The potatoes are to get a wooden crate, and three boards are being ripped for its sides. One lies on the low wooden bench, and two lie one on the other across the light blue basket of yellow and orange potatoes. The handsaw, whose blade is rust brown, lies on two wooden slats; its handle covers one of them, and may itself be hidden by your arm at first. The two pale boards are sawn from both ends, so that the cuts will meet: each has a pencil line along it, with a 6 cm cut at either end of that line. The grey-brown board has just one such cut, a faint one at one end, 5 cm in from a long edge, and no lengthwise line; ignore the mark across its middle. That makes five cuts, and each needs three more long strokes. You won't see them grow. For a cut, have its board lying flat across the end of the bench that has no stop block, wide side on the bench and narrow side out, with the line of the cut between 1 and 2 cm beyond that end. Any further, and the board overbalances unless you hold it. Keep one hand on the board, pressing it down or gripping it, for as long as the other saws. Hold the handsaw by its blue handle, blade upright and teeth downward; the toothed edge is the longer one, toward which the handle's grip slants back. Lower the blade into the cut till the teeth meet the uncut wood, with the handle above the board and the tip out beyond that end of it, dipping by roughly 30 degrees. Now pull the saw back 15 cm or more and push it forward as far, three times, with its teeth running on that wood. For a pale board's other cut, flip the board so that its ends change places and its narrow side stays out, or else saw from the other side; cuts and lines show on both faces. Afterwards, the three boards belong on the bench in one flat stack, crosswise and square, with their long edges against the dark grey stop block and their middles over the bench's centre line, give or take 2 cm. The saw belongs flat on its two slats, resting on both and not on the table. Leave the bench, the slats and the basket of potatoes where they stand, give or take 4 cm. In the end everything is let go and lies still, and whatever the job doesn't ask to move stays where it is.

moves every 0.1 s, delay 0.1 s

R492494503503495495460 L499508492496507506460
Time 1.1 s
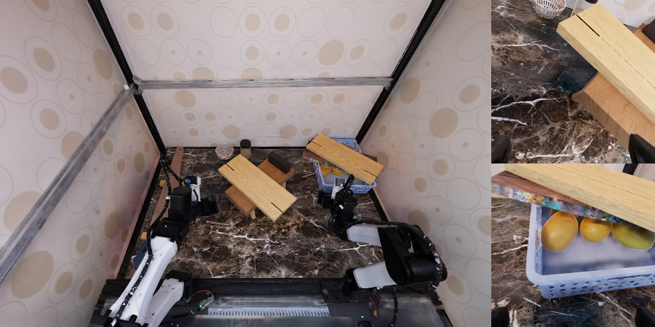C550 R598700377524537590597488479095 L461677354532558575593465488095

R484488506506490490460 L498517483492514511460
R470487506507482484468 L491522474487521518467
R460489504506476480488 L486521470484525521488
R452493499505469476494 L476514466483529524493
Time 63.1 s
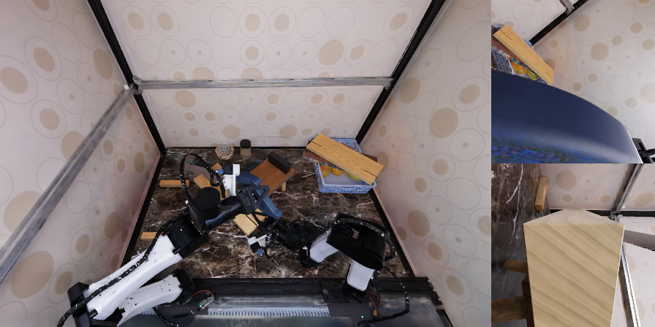C550 R504689342421500562500400500019 L510630336584507555537419453028

R500507500 L492501501504505499490
R500507500 L492490501502503501490
R500507500 L488481506499501502490
R500507500 L489459508501499500490
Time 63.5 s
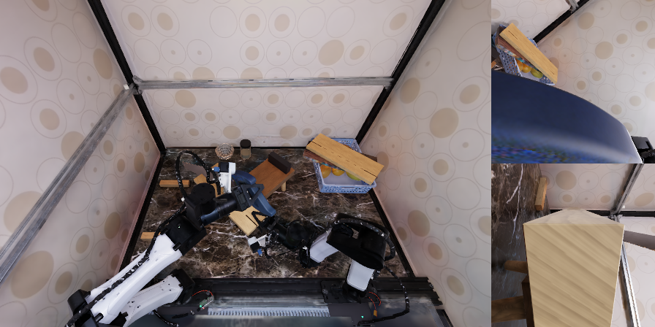C550 R504689342421500562500400500019 L508631337585510551537419454028

R500507500 L491441509504498498490
R500507500 L492452506505497497490
R500507500 L494470503505498497490
R500507500 L496489501504499499490
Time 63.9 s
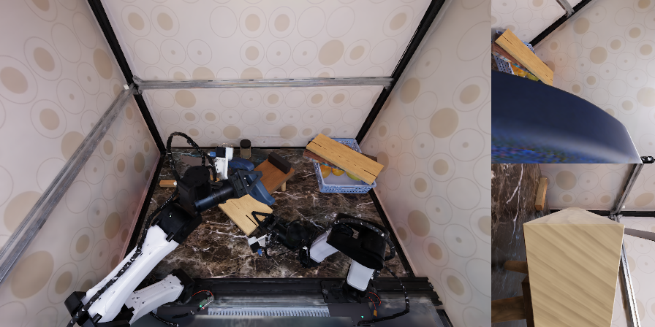C550 R504689342421500562500400500019 L507617339585508553537419454028

R500507500 L497496502
R500507500 L497492502504499498490
R500507500 L497488502506499497490
R500507500 L497487501506499497490
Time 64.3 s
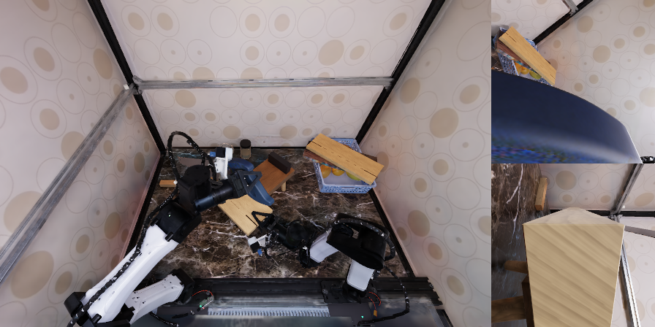C550 R504689342421500562500400500019 L506620339584512553539419457028

R500507500 L498487500506499497490
R500507500 L498488500505500497490
R500507500 L499490499504500498490
R500507500 L499494499503500499490
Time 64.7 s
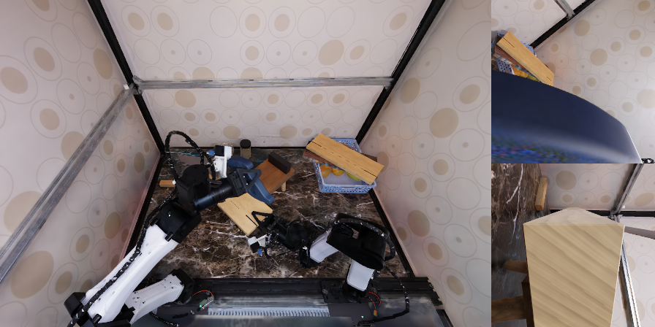C550 R504689342421500562500400500019 L506617340584508554537419454028

R500507500 L499497498
R500507500 L500498498
R500507500
R500507500
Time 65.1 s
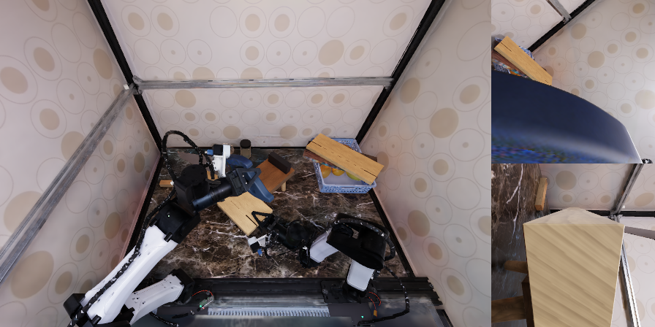C550 R504689342421500562500400500019 L506616340584507554537420452028

R500507500
R500507500
R500507500 L496511489503505506490
R500507500 L492521479507511513490
R500507500 L482534468510515517490
R500507500 L474547462510517520490
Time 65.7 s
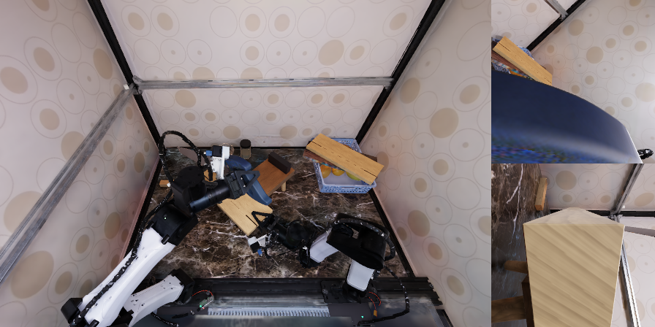C550 R504689342421500562500400500019 L503617335586507550539427444028

R500507500 L469563463509516521490
R500507500 L468572464507516521490
R500507500 L469579472505513519490
R500507500 L469580477504511517490
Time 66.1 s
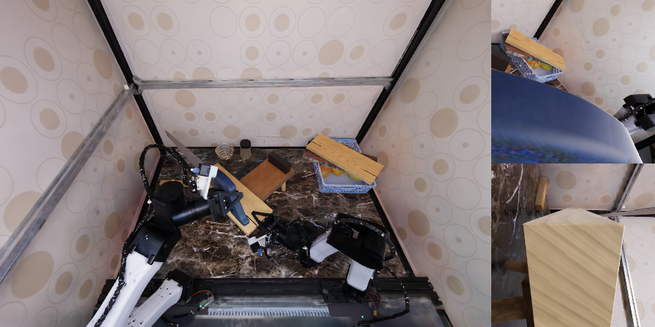C550 R504689342421500562500400500019 L490633326588518544546442433028

R500507500 L473575482505510515490
R500507500 L477568484506510513490
R500507500 L483558483507511510490
R500507500 L488551482507512507490
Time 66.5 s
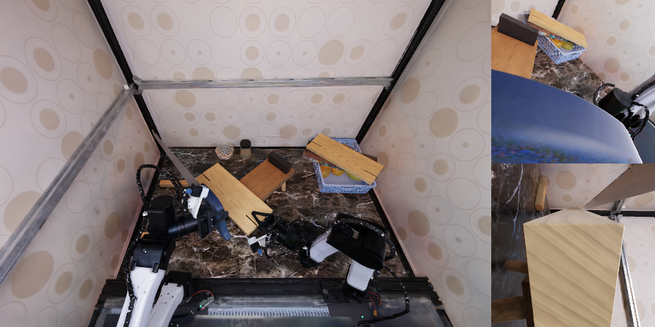C550 R504689342421500562500400500019 L479654324585528545553454429028

R500507500 L492546481505513504490
R500507500 L494542480503513502490
R500507500 L495537481500511500490
R500507500 L496535482498510498490
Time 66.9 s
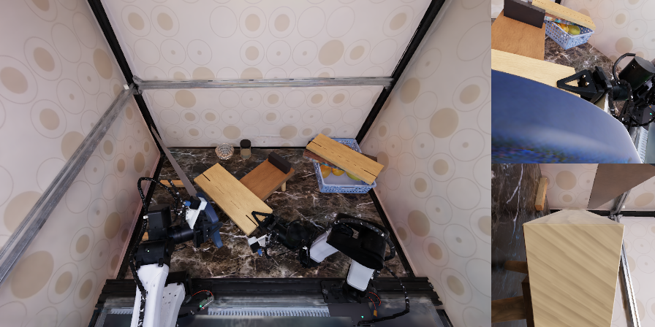C550 R504689342421500562500400500019 L474667322584533543553463424028

R500507500 L496532483496508497490
R500507500 L496528484494508496490
R500507500 L494525485492508498490
R500507500 L492522486490508500490
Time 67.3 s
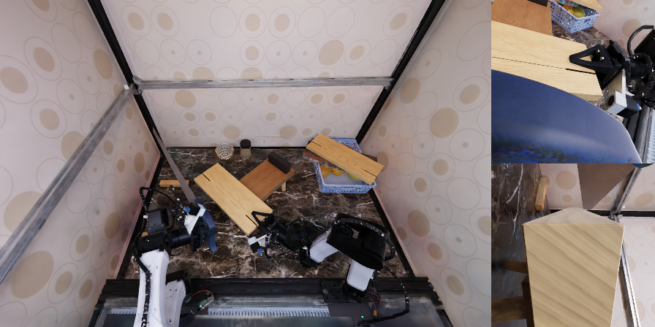C550 R504689342421500562500400500019 L470678322583539539553464423028

R500507500 L488520485487511503490
R500507500 L483517485485514507490
R500507500 L476514486482518508490
R500507500 L473512485477520507490
